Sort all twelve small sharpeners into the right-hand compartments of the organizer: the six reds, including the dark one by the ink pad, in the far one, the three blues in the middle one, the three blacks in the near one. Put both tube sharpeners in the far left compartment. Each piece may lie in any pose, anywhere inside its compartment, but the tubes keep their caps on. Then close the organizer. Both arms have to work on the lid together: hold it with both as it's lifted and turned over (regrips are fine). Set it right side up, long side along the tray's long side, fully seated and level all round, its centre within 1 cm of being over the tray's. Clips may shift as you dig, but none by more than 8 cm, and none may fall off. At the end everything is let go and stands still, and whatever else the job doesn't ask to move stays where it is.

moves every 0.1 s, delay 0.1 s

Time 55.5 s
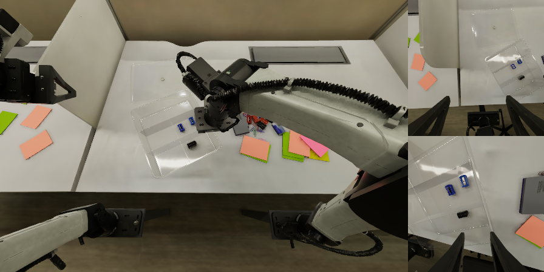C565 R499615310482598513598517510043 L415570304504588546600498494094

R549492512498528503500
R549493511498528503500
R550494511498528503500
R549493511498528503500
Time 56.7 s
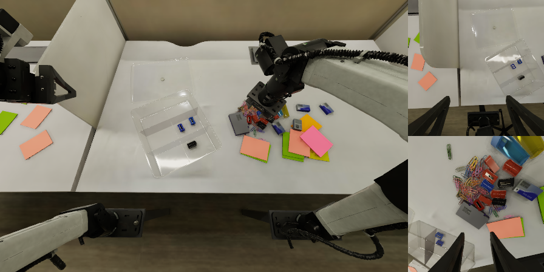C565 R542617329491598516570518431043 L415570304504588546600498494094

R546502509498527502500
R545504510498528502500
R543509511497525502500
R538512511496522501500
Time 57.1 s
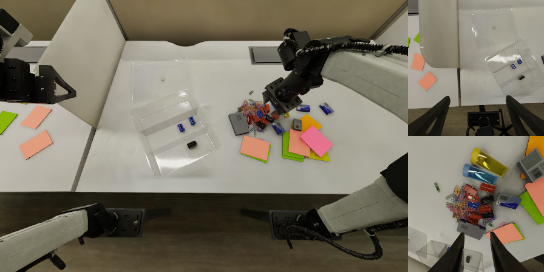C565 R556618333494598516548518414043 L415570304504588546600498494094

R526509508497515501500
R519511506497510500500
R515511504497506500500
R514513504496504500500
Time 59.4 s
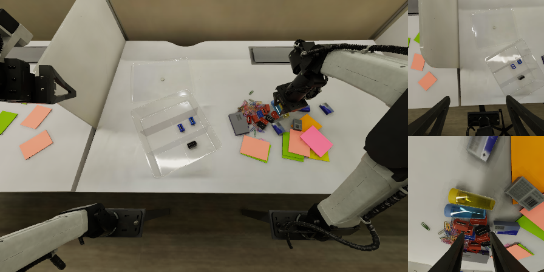C565 R570630339496600508530508405043 L415570304504588546600498494094

R499500497
R499500497
R499500498
R499500498
R499500497
R499500497
R499500497
R498508497497502500500
R497514496495504500500
R497514496495504500500
R497515497495503500500
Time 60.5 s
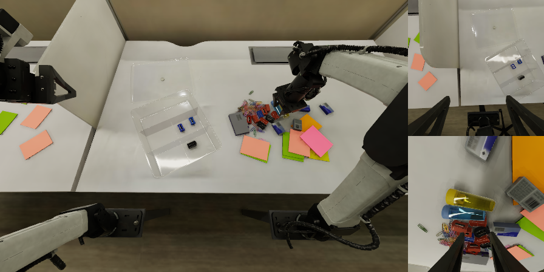C565 R570632339497600505530506405043 L415570304504588546600498494094

R497512498496503500500
R497510499497502500500
R497509500497502500500
R497508500498502500500
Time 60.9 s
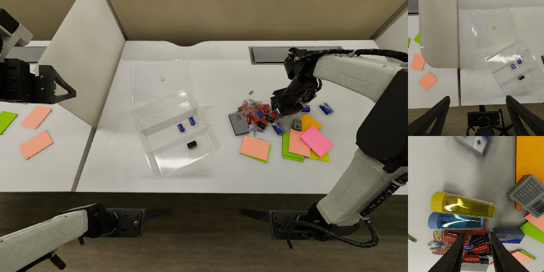C565 R570637338497600501529502404043 L415570304504588546600498494094

R497508501498502500500
R497507500498502500500
R497507500498502500500
R497507501498502500500
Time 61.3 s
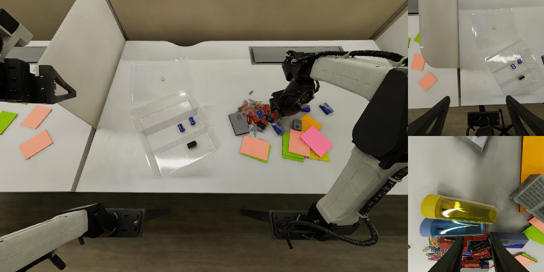C565 R570639338497600499529500404043 L415570304504588546600498494094

R497505501
R497503501
R497501500
R497501500
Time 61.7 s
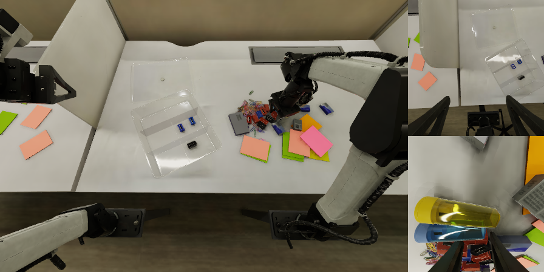C565 R570640338497600498529499404043 L415570304504588546600498494094

R497501500
R497501500
R497501500
R497501500
R497500500
R497501500
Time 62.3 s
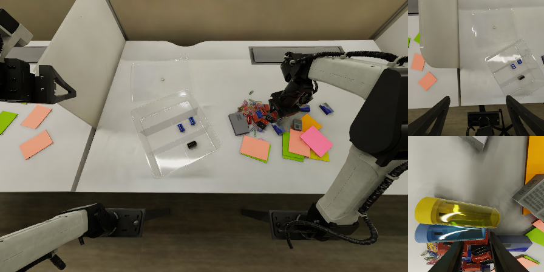C565 R570640338497600498529499404043 L415570304504588546600498494094

R497501499
R497501499
R497501499
R497501499499500500481
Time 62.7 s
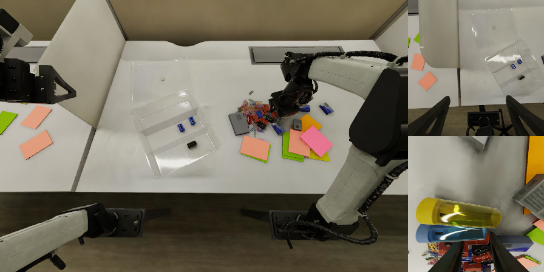C565 R570640338497600498528499404043 L415570304504588546600498494094

R497501499499500500481
R497501498499500500489
R497501498499500500490
R497501498499500500490
R497501498499500500490
R497483498504500500490
R497466499508500500490
R497450499513500501490
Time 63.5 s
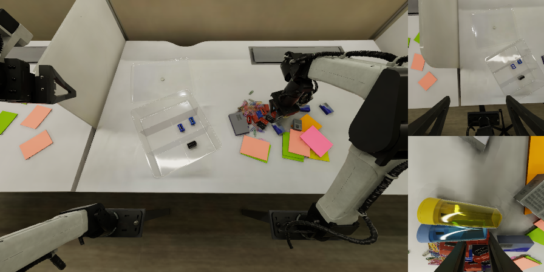C565 R570640338497600498528499404034 L415570304504588546600498494094

R498435499517500501490
R498437496517501501490
R499447493514501501490
R499470490507500500490
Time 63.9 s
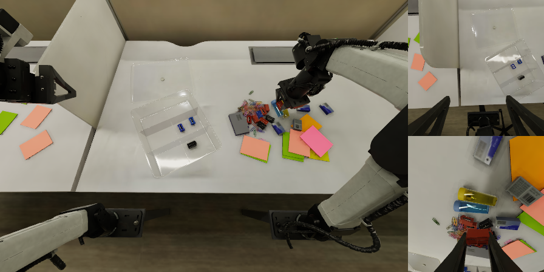C565 R570623341496599515528515405034 L415570304504588546600498494094

R499486490
R499494491
R499495491
R499494491
R499494491
R499494491
R499494491
R499494491
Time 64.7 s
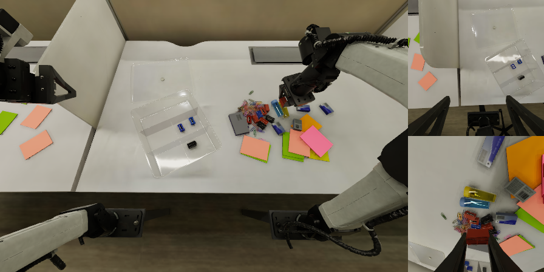C565 R570619340496598518527519406034 L415570304504588546600498494094

R499493493
R500492496
R500494496
R500495496
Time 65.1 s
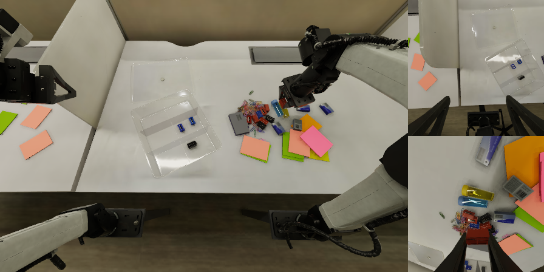C565 R569619339496598518528519406034 L415570304504588546600498494094

R500495497
R500496498
R500496498
R500496498
R500496498
R500496498
R500496498
R501497498
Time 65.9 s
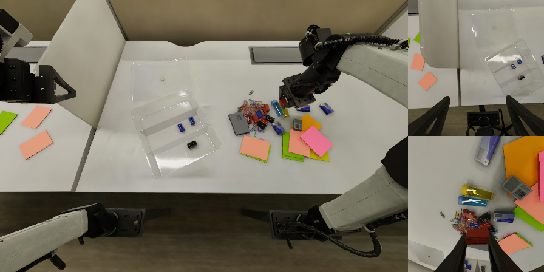C565 R569619339496598519528519406034 L415570304504588546600498494094

R501498498
R501500498
R501501498
R501501498
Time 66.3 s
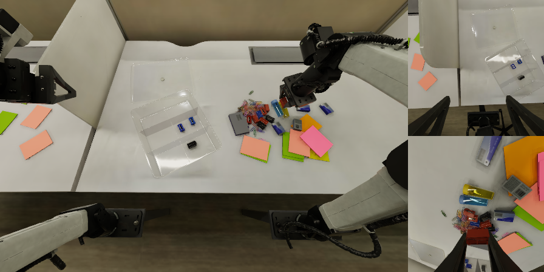C565 R569618339496598520528520406034 L415570304504588546600498494094

R501501498
R501501498
R501501498
R501501498
R501501498
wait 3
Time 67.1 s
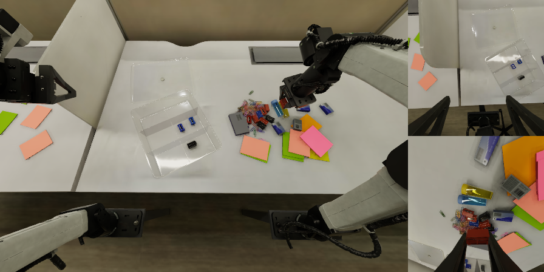C565 R569618338496598519528519406034 L415570304504588546600498494094

hold
R491498501501497500490
R482496502502493499490
R469493503504487498490
R461491505506483497490
R469491506506485497490
R469490509507484497490
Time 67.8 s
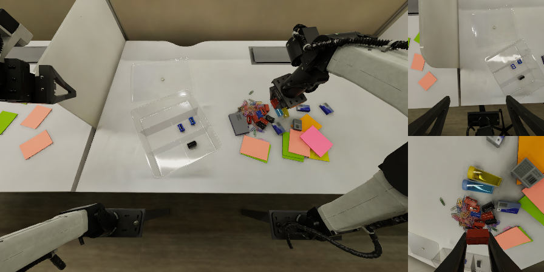C565 R558617337494598519539520410034 L415570304504588546600498494094

R468489513509483497490
R470489514509484497490
R465488517511482497490
R462487520513480497490
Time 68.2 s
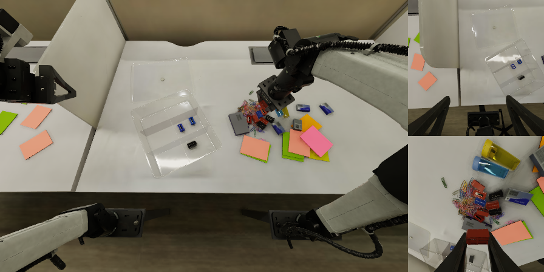C565 R548616335493598519553520418034 L415570304504588546600498494094

R470487523513484498490
R466488524513482498490
R463490526514480498490
R455492526514476498490
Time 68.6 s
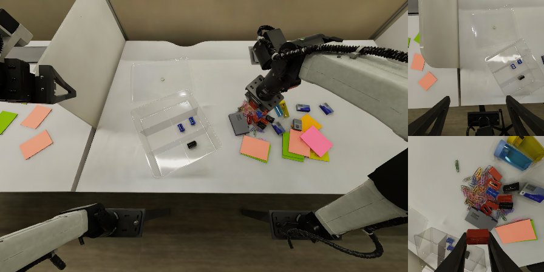C565 R538615335492597523567523429034 L415570304504588546600498494094

R450496526514474498490
R449500526514474497490
R450504527513474496490
R449505526513474496490
